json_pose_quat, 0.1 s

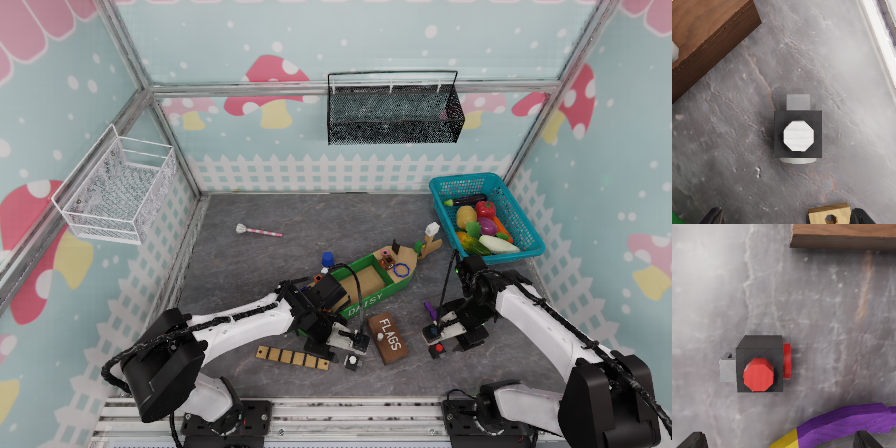R 170 -233 84, -6 23 -97, 93 37 3, 67. L 142 43 76, -12 -43 -90, -93 37 -5, 57. Camera -118 47 886, 63 0 -78, 0 -100 0
{"right": {"position": [0.170, -0.233, 0.084], "rotation": [0.089, -0.554, -0.824, -0.080], "gripper": 0.067}, "left": {"position": [0.142, 0.043, 0.076], "rotation": [0.173, 0.542, -0.809, 0.147], "gripper": 0.057}}

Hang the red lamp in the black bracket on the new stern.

{"right": {"position": [0.157, -0.232, 0.080], "rotation": [0.104, -0.556, -0.822, -0.069]}, "left": {"position": [0.134, 0.040, 0.077], "rotation": [0.195, 0.534, -0.810, 0.147]}}
